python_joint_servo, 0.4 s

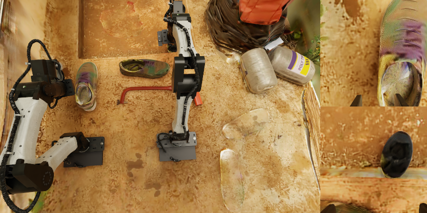R joints -1 125 109 -56 -5 -3, 501 -221 106, 32 9 -94, 7 -100 -7, 90. L joints 2 63 52 -56 -7 -5, 246 258 154, 39 13 -91, 17 -98 -7, 35. Camera -36 -118 853, 25 -4 -97, -6 -100 3
right.servo_j([-0.011, 2.177, 1.911, -0.977, -0.086, -0.061])
right.gripper.move(0.090)
left.servo_j([0.032, 1.095, 0.915, -0.981, -0.120, -0.094])
left.gripper.move(0.035)

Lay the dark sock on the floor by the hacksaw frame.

right.servo_j([-0.037, 2.283, 1.988, -0.945, 0.001, 0.023])
left.servo_j([0.028, 1.103, 0.919, -0.982, -0.119, -0.097])
left.gripper.move(0.036)
